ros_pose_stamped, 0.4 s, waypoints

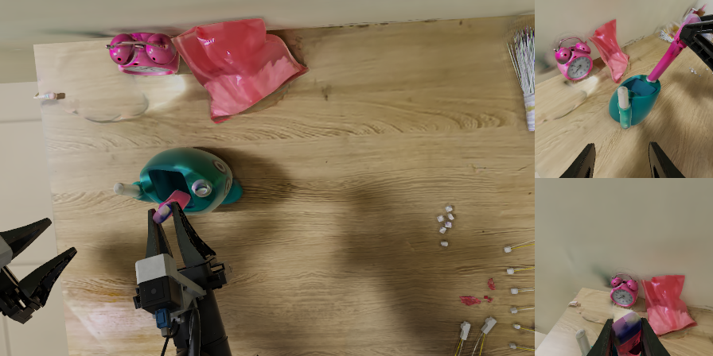R 328 244 232, 84 51 -17, 51 -86 -2, 25. L 247 380 181, 70 -54 -47, -48 -84 24, 48. Camera 480 134 809, -14 2 -99, 24 -97 -5
right_pose: {position: {x: 0.3277, y: 0.2436, z: 0.2324}, orientation: {x: -0.740, y: -0.198, z: -0.618, w: 0.178}}
right_gripper: {position: 0.0249}
left_pose: {position: {x: 0.2475, y: 0.3804, z: 0.1814}, orientation: {x: 0.843, y: -0.161, z: 0.457, w: 0.232}}
left_gripper: {position: 0.0484}

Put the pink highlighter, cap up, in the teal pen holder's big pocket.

right_pose: {position: {x: 0.3285, y: 0.2557, z: 0.2443}, orientation: {x: -0.730, y: -0.187, z: -0.634, w: 0.176}}
right_gripper: {position: 0.0025}
left_pose: {position: {x: 0.2476, y: 0.3804, z: 0.1813}, orientation: {x: 0.843, y: -0.160, z: 0.457, w: 0.233}}
left_gripper: {position: 0.0485}
